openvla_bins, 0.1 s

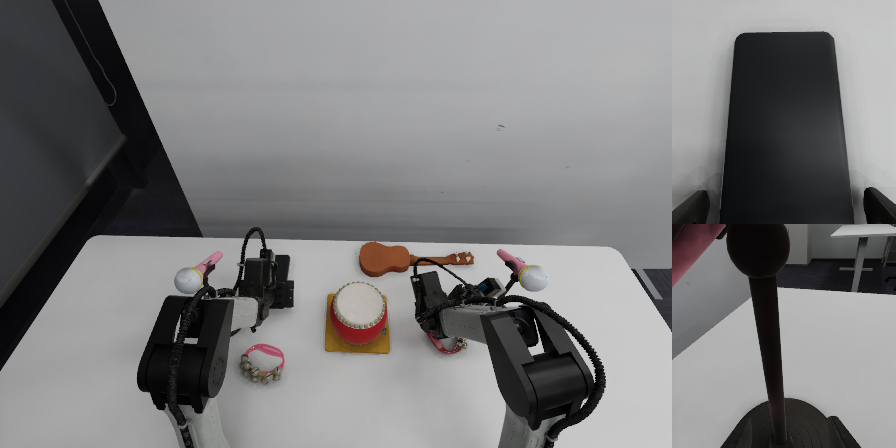R 371 187 824, 93 -12 35, 32 74 -60, 44. L -177 177 950, 2 0 100, 100 1 -2, 93. Camera 840, 0 -67 -74

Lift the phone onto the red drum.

128 128 128 128 128 128 123 128 127 128 129 128 128 243
